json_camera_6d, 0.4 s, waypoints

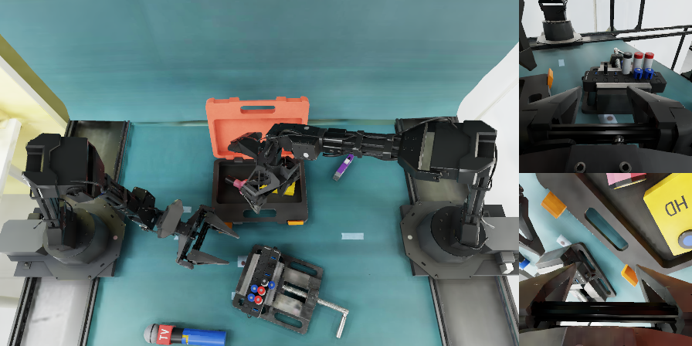R 24 71 815, -6 70 71, 71 -47 52, 76. L -73 181 783, 94 32 -9, -33 86 -39, 61. Camera 873, -2 -42 -91
{"right": {"position": [0.024, 0.071, 0.815], "rotation": [-0.698, -0.538, 0.473, 0.714, -0.467, 0.522], "gripper": 0.076}, "left": {"position": [-0.073, 0.181, 0.783], "rotation": [0.051, -0.400, -0.915, -0.327, 0.859, -0.394], "gripper": 0.061}}

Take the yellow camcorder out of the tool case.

{"right": {"position": [0.017, 0.017, 0.855], "rotation": [-0.943, -0.288, 0.165, 0.332, -0.814, 0.476], "gripper": 0.077}, "left": {"position": [-0.072, 0.181, 0.783], "rotation": [0.049, -0.400, -0.915, -0.327, 0.859, -0.393], "gripper": 0.062}}
